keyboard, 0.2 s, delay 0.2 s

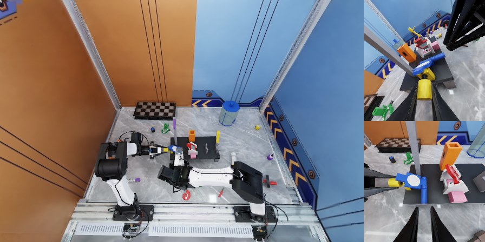R -19 793 376, -1 53 85, 100 0 2, 22. L -107 810 450, 97 22 15, 2 50 -87, 25. Camera 897, -1 77 64, 100 1 0

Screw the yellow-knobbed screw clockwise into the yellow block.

R> x1 L> i7 x7
